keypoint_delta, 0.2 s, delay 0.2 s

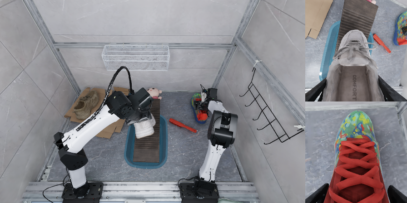R 366 821 652, 4 82 57, 100 -1 -6, 91. L -53 600 399, 17 90 41, 95 -26 19, 77. Camera 899, 1 76 65, 100 -1 0

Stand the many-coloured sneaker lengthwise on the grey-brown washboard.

R499500500568500496431501505 L500500500462511492538489507
